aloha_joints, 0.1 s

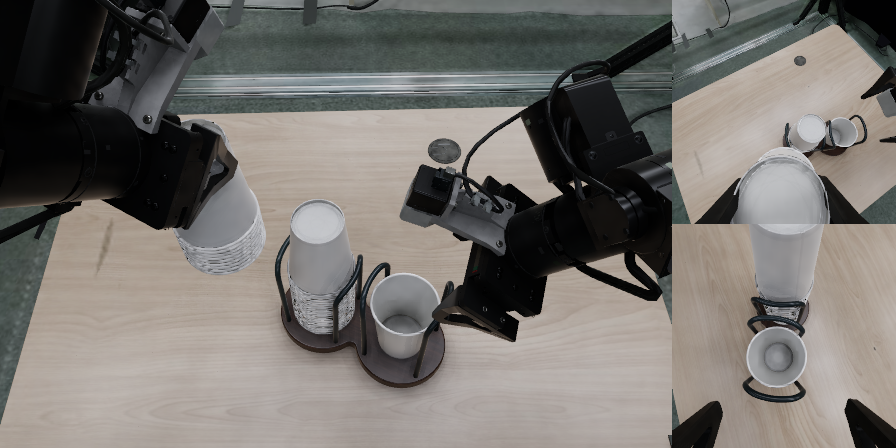R joints 22 89 78 -53 -25 -44, 310 -101 183, 20 54 -82, 95 -31 2, 91. L joints -32 85 109 -69 0 -1, 317 116 352, 60 -35 -72, -51 -86 0, 50. Camera 5 -3 718, 56 3 -83, 1 -100 -3
[-0.556, 1.481, 1.894, -1.202, -0.005, -0.023, 0.55, 0.392, 1.548, 1.359, -0.927, -0.429, -0.770, 0.99]

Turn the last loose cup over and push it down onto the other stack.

[-0.556, 1.483, 1.894, -1.202, -0.005, -0.024, 0.50, 0.395, 1.559, 1.357, -0.952, -0.438, -0.772, 1.00]
